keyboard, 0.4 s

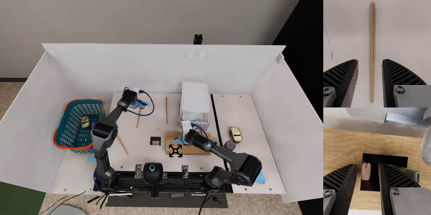R 143 943 406, -1 93 36, 100 -2 8, 31. L -160 932 640, 3 94 34, 100 -1 -7, 32. Camera 1178, 0 83 56, 100 0 0

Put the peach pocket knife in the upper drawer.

R> r1 x31 L> x2
